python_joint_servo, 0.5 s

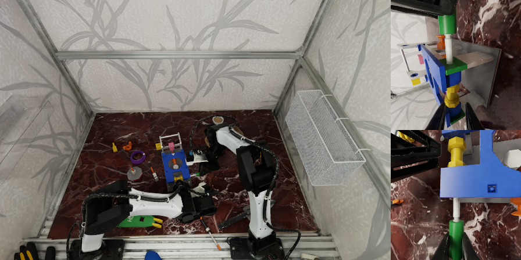R joints 21 118 87 -70 -32 -83, 293 -100 75, -33 44 -83, 94 24 -25, 16. L joints -74 115 72 -44 -60 4, 234 -5 84, 83 22 -51, -50 -10 -86, 25. Camera -121 -72 892, 63 0 -78, -1 -100 0
right.servo_j([0.361, 2.062, 1.524, -1.221, -0.558, -1.445])
right.gripper.move(0.016)
left.servo_j([-1.293, 2.011, 1.264, -0.769, -1.046, 0.072])
left.gripper.move(0.025)

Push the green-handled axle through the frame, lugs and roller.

right.servo_j([0.400, 2.056, 1.526, -1.202, -0.562, -1.397])
right.gripper.move(0.000)
left.servo_j([-1.295, 2.005, 1.278, -0.792, -1.052, 0.056])
left.gripper.move(0.024)
